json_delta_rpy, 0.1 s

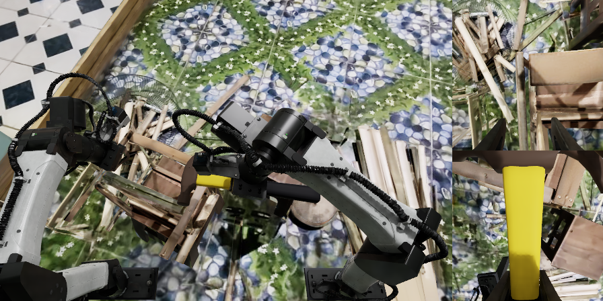R 194 -21 531, 3 23 -97, 99 -14 -1, 30. L 312 299 454, 37 -19 -91, -46 -89 -1, 47. Camera -13 3 1115, 45 1 -89, 0 -100 -1

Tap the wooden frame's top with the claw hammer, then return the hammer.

{"right": {"position": {"x": 11.3, "y": -8.6, "z": 0.3}, "rotation": {"roll": 0.0, "pitch": -0.1, "yaw": -2.4}, "grip": 0.00}, "left": {"position": {"x": -0.5, "y": 0.2, "z": 0.8}}}
